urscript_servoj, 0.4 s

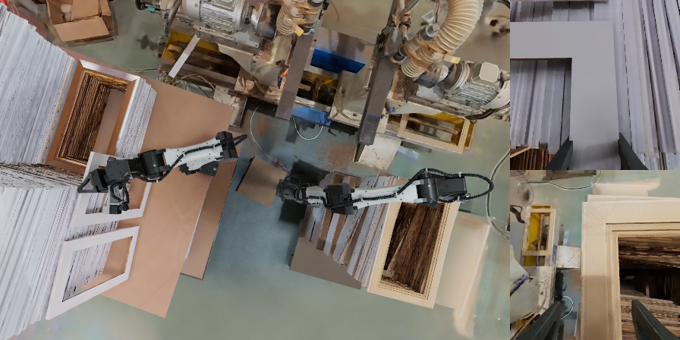R joints -66 99 111 -68 13 19, 140 -645 316, 3 -60 -80, -100 -2 -2, 67. L joints 121 46 59 -20 -8 -84, -177 490 403, -63 77 -12, 1 16 99, 37. Camera 5 10 1349, 3 -2 -100, 28 -96 3
servoj([-1.1446, 1.7210, 1.9440, -1.1873, 0.2233, 0.3374]) # right
rq_move(74) # right
servoj([2.1146, 0.7974, 1.0223, -0.3416, -0.1377, -1.4739]) # left
rq_move(155) # left

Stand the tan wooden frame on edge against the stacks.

servoj([-1.1469, 1.7242, 1.9502, -1.2174, 0.2270, 0.3400]) # right
rq_move(75) # right
servoj([2.1196, 0.8049, 1.0186, -0.3529, -0.1287, -1.4779]) # left
rq_move(255) # left
